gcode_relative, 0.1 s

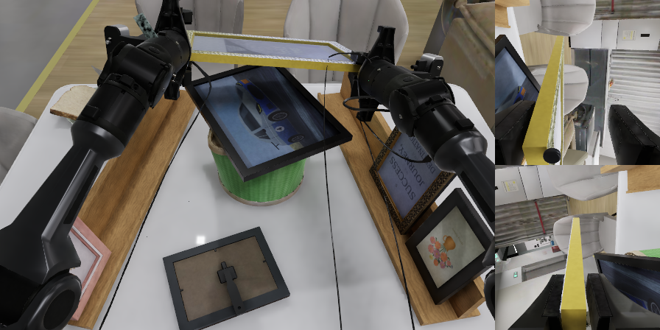R 585 -191 322, 93 12 -33, -35 11 -93, 14. L 569 112 385, 94 -10 -32, 31 -11 94, 59. Camera 3 6 706, 67 1 -75, 0 -100 -1

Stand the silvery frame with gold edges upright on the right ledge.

T1 G91 G1 X0.2 Y0.3 Z-0.5 A0.0 B0.0 C0.2 S0.5
T2 G91 G1 X-7.8 Y4.0 Z-0.2 A0.2 B0.5 C0.0 S60.4
